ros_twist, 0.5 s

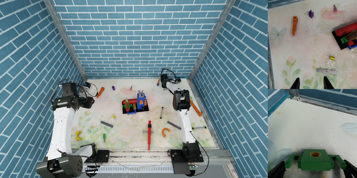R 585 -375 19, 29 -74 -61, -93 -37 0, 94. L 279 322 262, 60 -15 -79, -24 -97 0, 37. Camera -123 35 861, 64 0 -77, 0 -100 -1

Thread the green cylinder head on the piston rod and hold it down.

right_twist: {linear: {x: 0.001, y: -0.001, z: -0.002}, angular: {x: 0.01, y: 0.00, z: 0.00}}
right_gripper: {position: 0.094}
left_twist: {linear: {x: 0.000, y: 0.000, z: 0.000}, angular: {x: 0.00, y: 0.00, z: 0.00}}
left_gripper: {position: 0.038}
